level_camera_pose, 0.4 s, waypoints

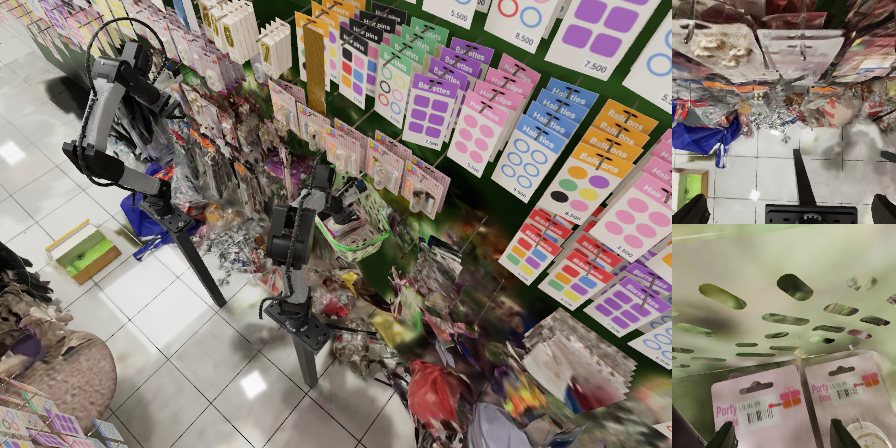R 54 1109 766, 63 73 27, 40 -1 -92, 54. L -513 891 1004, 28 88 38, 79 1 -61, 93. Camera 2002, 0 84 54, 100 0 0
R514777442563573527540499408054 L372723501528588538579501439093

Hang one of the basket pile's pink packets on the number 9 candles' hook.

R510779442556579524540499408053
